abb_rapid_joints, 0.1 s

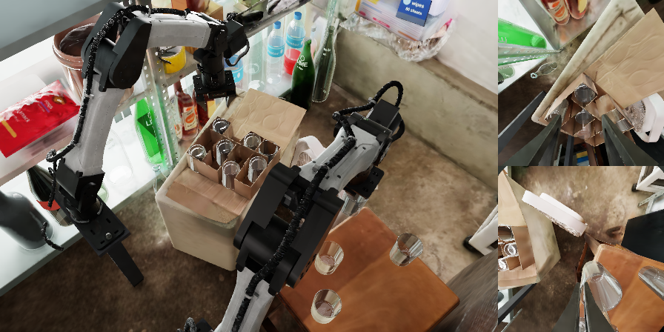R joints 9 115 93 -54 -2 0, 434 -152 216, 23 8 -97, 17 -98 -4, 6. L joints 5 127 96 -58 -1 -53, 422 273 144, 2 1 -100, 85 -53 1, 56. Camera -32 -327 960, 39 40 -83, 72 -69 0
T_ROB_R: MoveAbsJ [9.4,115.4,93.3,-54.0,-1.9,0.2], vmax, fine, tool0;
T_ROB_R: g_MoveTo 5.6;
T_ROB_L: MoveAbsJ [5.3,127.2,96.3,-58.3,-0.9,-52.8], vmax, fine, tool0;
T_ROB_L: g_MoveTo 56.4;

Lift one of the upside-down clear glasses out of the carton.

T_ROB_R: MoveAbsJ [4.0,112.1,92.2,-52.4,0.5,3.1], vmax, fine, tool0;
T_ROB_R: g_MoveTo 0.0;
T_ROB_L: MoveAbsJ [4.8,133.1,94.6,-52.6,0.0,-54.8], vmax, fine, tool0;
T_ROB_L: g_MoveTo 57.1;
